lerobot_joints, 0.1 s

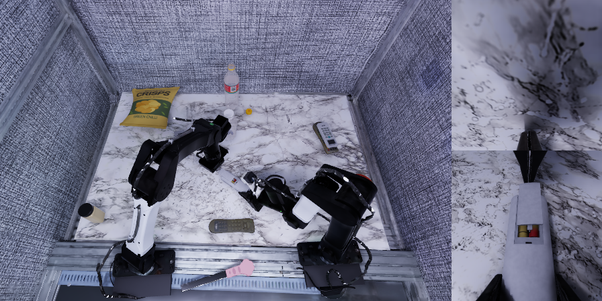R joints 45 104 13 60 -5 -2, 241 -51 14, 56 66 -51, 76 -65 0, 44. L joints -34 127 96 -59 6 -82, 334 56 21, -8 -9 -99, 75 -66 0, 0. Camera -100 20 882, 51 0 -86, -5 -100 -3
{"right_j1.pos": 44.5, "right_j2.pos": 104.1, "right_j3.pos": 13.4, "right_j4.pos": 60.0, "right_j5.pos": -4.6, "right_j6.pos": -1.8, "right_grip.pos": 48, "left_j1.pos": -34.2, "left_j2.pos": 127.2, "left_j3.pos": 95.8, "left_j4.pos": -58.7, "left_j5.pos": 6.3, "left_j6.pos": -82.3, "left_grip.pos": 0}

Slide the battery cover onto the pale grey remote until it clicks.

{"right_j1.pos": 45.6, "right_j2.pos": 95.9, "right_j3.pos": 13.9, "right_j4.pos": 51.3, "right_j5.pos": -1.6, "right_j6.pos": -5.0, "right_grip.pos": 22, "left_j1.pos": -33.3, "left_j2.pos": 125.9, "left_j3.pos": 98.8, "left_j4.pos": -62.7, "left_j5.pos": 5.1, "left_j6.pos": -81.4, "left_grip.pos": 0}
